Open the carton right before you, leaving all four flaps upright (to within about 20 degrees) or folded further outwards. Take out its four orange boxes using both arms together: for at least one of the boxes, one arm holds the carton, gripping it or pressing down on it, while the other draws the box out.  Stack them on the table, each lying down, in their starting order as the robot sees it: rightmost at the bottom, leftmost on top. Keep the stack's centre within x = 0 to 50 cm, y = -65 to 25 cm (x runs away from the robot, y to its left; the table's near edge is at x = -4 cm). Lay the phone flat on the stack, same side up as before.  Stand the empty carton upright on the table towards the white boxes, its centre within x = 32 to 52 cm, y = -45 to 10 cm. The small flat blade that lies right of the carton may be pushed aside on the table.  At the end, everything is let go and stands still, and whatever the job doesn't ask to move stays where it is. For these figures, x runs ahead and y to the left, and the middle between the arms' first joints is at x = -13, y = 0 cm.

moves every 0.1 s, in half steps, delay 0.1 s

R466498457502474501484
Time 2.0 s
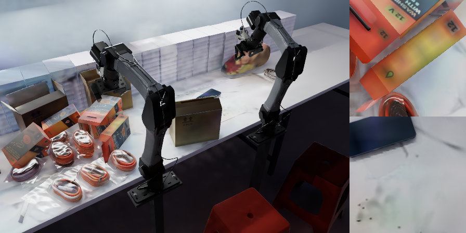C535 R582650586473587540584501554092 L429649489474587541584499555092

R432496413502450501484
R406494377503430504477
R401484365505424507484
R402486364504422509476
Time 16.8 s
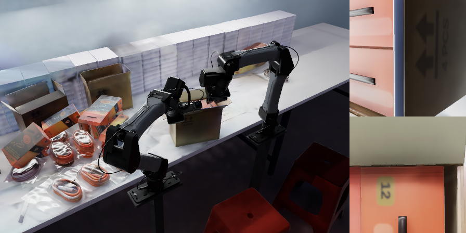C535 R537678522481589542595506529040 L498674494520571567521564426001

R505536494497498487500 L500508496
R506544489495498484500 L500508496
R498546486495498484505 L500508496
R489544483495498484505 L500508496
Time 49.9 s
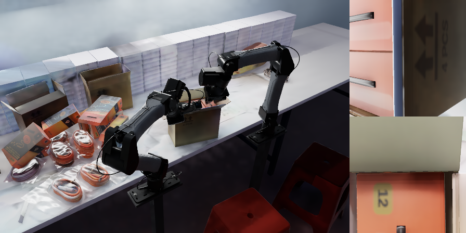C535 R536679524480589542594506534042 L498674494519570569524565428001

R515538485491500478500 L500510496
R515538485491500478500 L499510497
R515538483490500479500 L499510497
R515538483490500479500 L500510496
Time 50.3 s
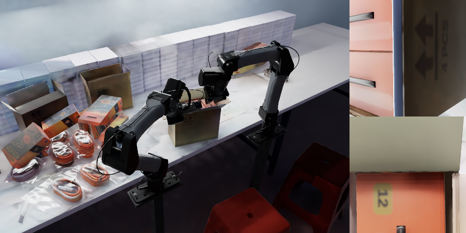C535 R536679524480589542594505534042 L498674494519570569524565428001

R515538483490500479500 L500510496
R512534486491500486500 L499510497
R509528487489500494500 L499510497
R507530486489500494500 L500510496
R506530485489500490500 L500510496
R506532485492500485511 L499510497
R504532484492500480511 L499510497
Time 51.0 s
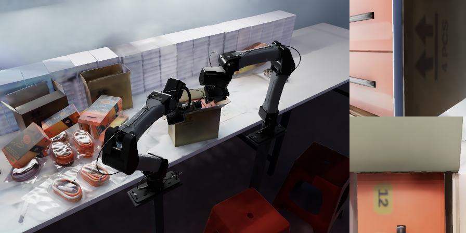C535 R536679524478588541594508534044 L498674494519570569524565428001

R506536483494500472507 L500510496
R511540483496500464500 L500510496
R512546481497500462500 L499510497
R512550481494500463500 L499510497
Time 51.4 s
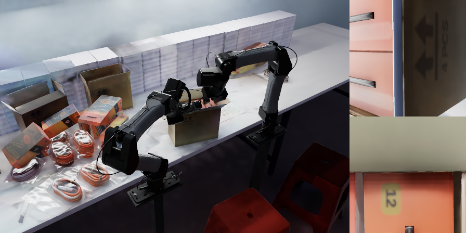C535 R535679524483589542594502534052 L498674494519570569524565428001

R514550482494502468500 L500510496
R513554480491502473500 L500510496
R514560478488502476500 L499510497
R513564475487502477500 L499510497
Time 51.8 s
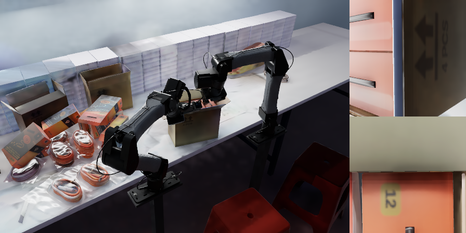C535 R535680524488589544594496534052 L498674494519570569524565428001

R515562476487502477500 L500510496
R512560477487502477500 L499510497
R512560477487502477500 L499510497
R513560475487502477500 L500510496
R513560475487502477500 L499510497
R513560475487502477500 L499510497
R512560477487502477500 L500510496
R512560477487502477500 L500510496
R505556473485500485507 L499510497
R498552470484500492507 L499510497
R501556471483500489500 L500510496
R506560471484502483500 L500510496
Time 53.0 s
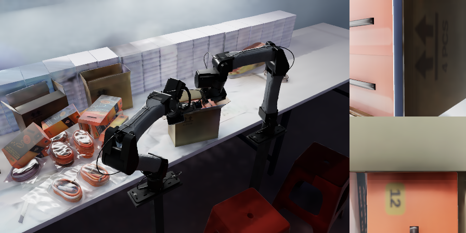C535 R534680524485589543594499534056 L498674494519570569524565428001

R510564472482502482494 L499510497
R514568473482502482494 L499510497
R516572473483502480500 L500510496
R517576471482502477500 L500510496
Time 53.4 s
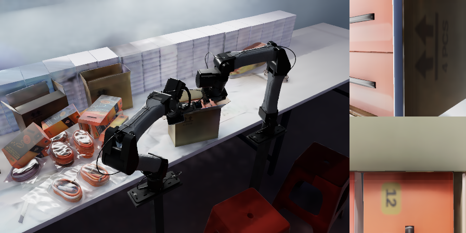C535 R535680524484589543594500535051 L498674494519570569524565428001

R519578472482502473500 L500510496
R519580472483502471500 L500510496
R519578472483502471500 L500510496
R517578471482502473500 L499510497
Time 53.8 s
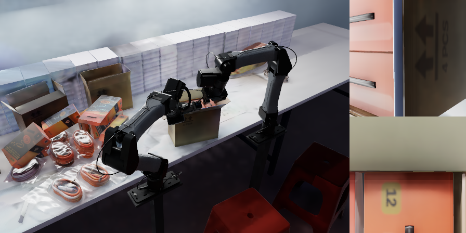C535 R535679524482588543594502535051 L498674494519570569524565428001

R517578471482502473500 L499510497
R517578471483502471500 L499508497
R517578471483502471500 L500510496
R516578470482502473500 L499508497
R516578470482502473500 L499508497
R517578471483502471500 L499508497
R517578471483502471500 L499508497
R512550477488502471500 L499508497
R508522484496502469500 L499508497
R507524486499504463500 L499508497
R503522486500504466500 L499508497
R503520486499504472500 L499508497
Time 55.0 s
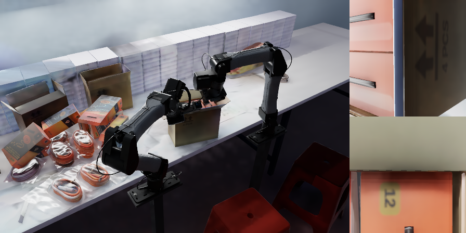C535 R535680524492589545593491535050 L498674494519570569524565428001

R502516488499504477500 L499508497
R501514489497504485500 L499508497
R500514491497504489500 L499508497
R506506497497504492500 L499508497
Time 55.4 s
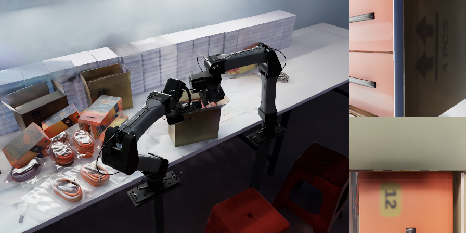C535 R536681524499588547592482534050 L498674494519570569524565428001

R514500503500504491500 L499508497
R515494506504504493500 L499508497
R514490507505502494500 L499508497
R512484511506502497500 L499508497
R511478513506502497500 L499508497
R511480513506502497500 L499508497
R510482512506502497500 L499508497
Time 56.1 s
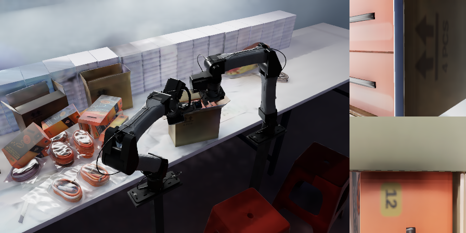C535 R536680524500588547592482534050 L498674494520570569524565428001

R510486512506502497500 L499508497
R504490509 L499508497
R504490509 L499508497
R504490509 L499508497
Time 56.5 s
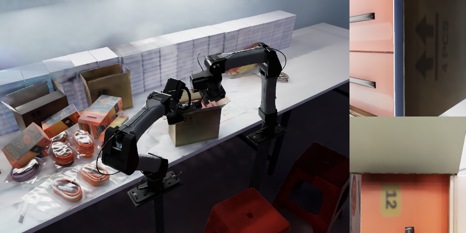C535 R537679525501588548592480534051 L498674494520570569524565428001

R504490509 L499508497
R504490509 L498508499
R504490509 L498508499
R504490509 L499508497
R504486509 L499508497
R505484512506502501500 L498508499
R504482513506502501500 L498508499
R504480513508502502500 L499508497
R504480513508502502500 L499508497
R504480513508502502500 L498508499
R503492506503502499500 L498508499
R504502502501502498500 L499508497
R504504500 L498508499
R497506496498502499500 L498508499
R492508494 L499508497
R490508493 L499508497
R485510490497502501500 L498508499
R480512487 L498508499
R478512486495502502500 L499508497
R475512487496504503500 L499508497
R473512486495504504500 L498508499
R473512486495502504500 L498508499
R473510486495502504500 L498508499
R475510487496504503500 L499508497
R475510487496504503500 L499508497
R475510487495502504500 L498508499
R475510487495502504500 L498508499
R481508488496502503500 L499508497
R485506490 L499508497
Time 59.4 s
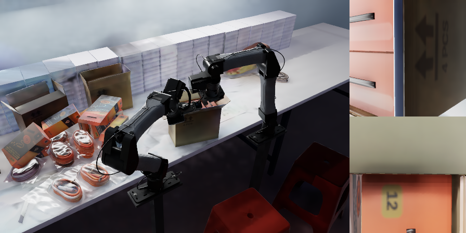C535 R535680524501588548592480534051 L498674494520570569524565428001

R491506491 L498508499
R493506492 L498508499
R493506492 L499508497
R511504501499502497500 L499508497
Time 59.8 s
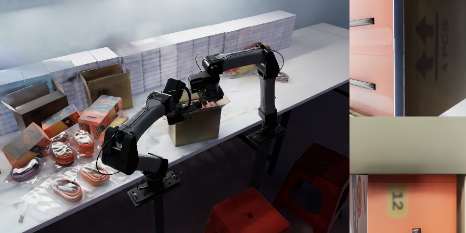C535 R535680524501588548592480533051 L498674494520570569524565428001

R528504510501502494500 L498508499
R530502511501502494500 L498508499
R529498513502502492500 L498508499
R522488514504500497500 L499508497
R519480516505500503500 L499508497
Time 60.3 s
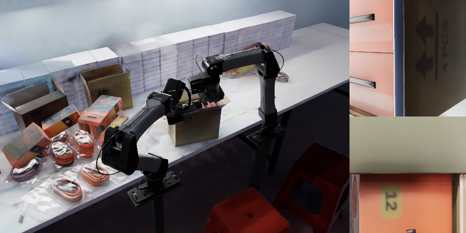C535 R536681524503587548592479533051 L498674494520570569524565428001

R518476518505500503500 L498508499
R517472520507500504500 L498508499
R517472520507500504500 L499508497
R515472519507500504500 L498508499
R497480505503498508500 L498508499
R477490493498498512500 L499508497
R480496490497498510500 L499508497
R487506491495500504500 L498508499
R493508492 L498508499
R493506492 L499508497
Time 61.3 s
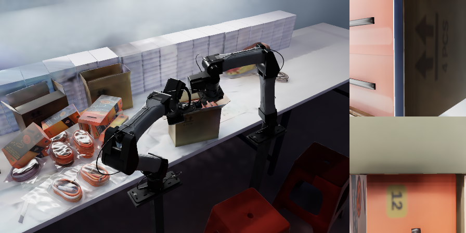C535 R535680524501588548592481533051 L498674494520570569524565428001

R493506492 L499508497
R492506494 L498508499
R492506494 L498508499
R493506492 L499508497
R495506493 L499508497
R495506493 L498508499
R496506495496500498505 L498508499
R498506495497500496505 L498508499
R500506496 L499508497
R499508497497500496500 L499508497
R500512496 L498508499
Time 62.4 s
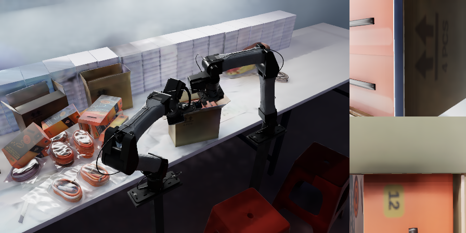C535 R535680524503588548592479533054 L498675494520570569524565428001

R502518492497500494500 L498508499
R503522490495500493500 L498508499
R504528488491502491500 L499508497
R504528488491502491500 L499508497
R505532487491502491500 L498508499
R504534484491502491500 L498508499
R504534484491502491500 L499508497
R506534485491502491500 L499508497
R506534485491500491500 L498508499
R506534485491500491500 L498508499
R506534485491500491500 L498508499
R506534485491500491500 L498508499
R506534485491500491500 L498508499
R506532485491500491500 L498508499
R510532489492502489500 L499508497
R514530491493502487500 L499508497
R516532490492502485500 L498508499
R518534491492502485500 L498508499
R519538490490502484500 L499508497
R520540488490502484500 L498508499
R521544486488502489500 L498508499
R521548486485502494500 L498508499
R523548487486502493500 L498508499
R523544485487502486500 L499508497
R523544487489502483500 L498508499
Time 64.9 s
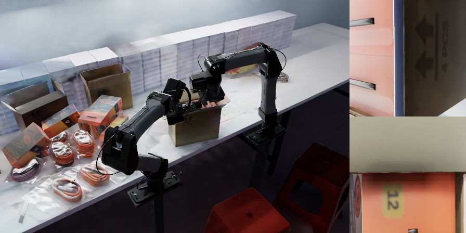C535 R535681524499588547593484533054 L498675494520570569524565428001

R523544487489502483500 L498508499
R523544485487502482500 L499508497
R523544485487502482500 L498508499
R523544487489502483500 L498508499
R523544485489502483500 L498508499
R523544485487502482510 L498508499
R523544485487502482510 L498508499
R523544485489502483509 L498508499
R523544485489502483509 L498508499
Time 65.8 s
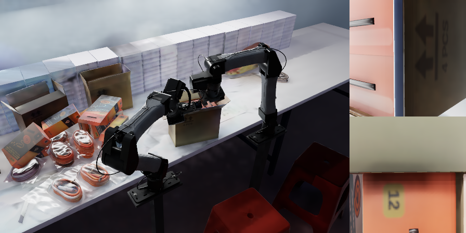C535 R535681524499588547593484533055 L498675494520570569524565428001

R523544487489502483509 L498508499
R525550486486502488508 L499508497
R528554485483502494508 L498508499
R528554485484502492508 L498508499
R528556485482502491508 L499508497
R530560486482504491507 L499508497
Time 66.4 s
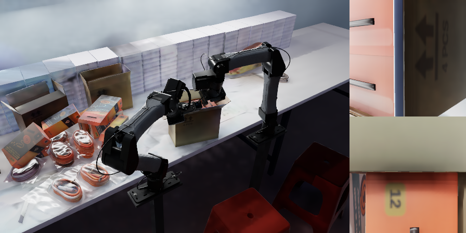C535 R535680524492589545594491534056 L498675494520570569524565428001

R531560484484504487507 L498508499
R531562484485504481507 L498508499
R531562484486504479507 L499508497
R531562484487504477507 L499508497
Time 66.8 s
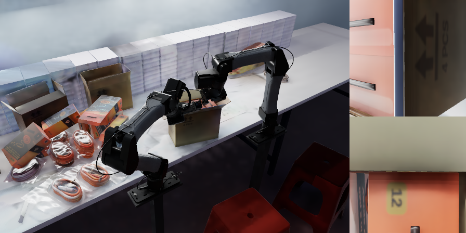C535 R535680524487589544594497535057 L498674494520570569524565428001

R531562484487504477507 L498508499
R531562484487504477507 L498508499
R531562484487504477506 L498508499
R531562484487504477506 L499508497
R520534492491504482496 L499508497
R512506499497504487500 L499508497
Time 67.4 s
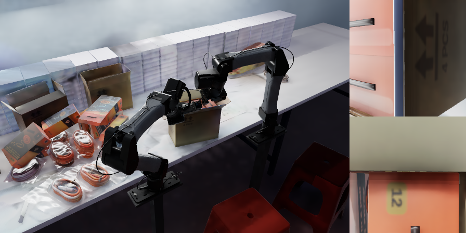C535 R535680524486589544594497535057 L498675494520570569524565428001

R504488505502504492500 L499508497
R500484504 L499508497
R504482505501502498500 L500508496
R510480507501500498500 L499508497
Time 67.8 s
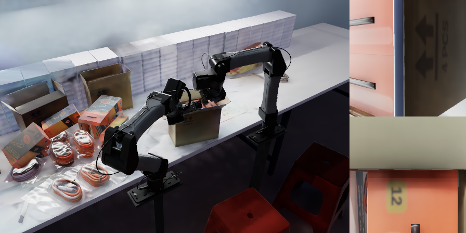C535 R535680523491589544594493534054 L498675494520570569524565428001

R512482508503500495480 L499508497
R511486510505502491480 L499508497
R512494511506500489491 L499510497
R514502512506500492500 L499508497
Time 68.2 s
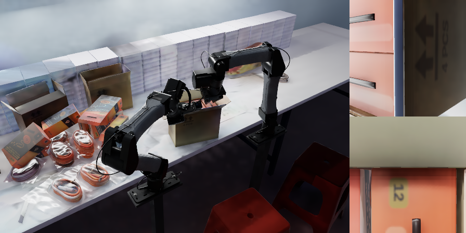C535 R535678523493589544594491534035 L498674494520570569524565428001

R516506513505500494500 L499510497
R519510512504502493500 L499508497
R522518509501502489500 L499508497
R524526506500502487500 L499508497
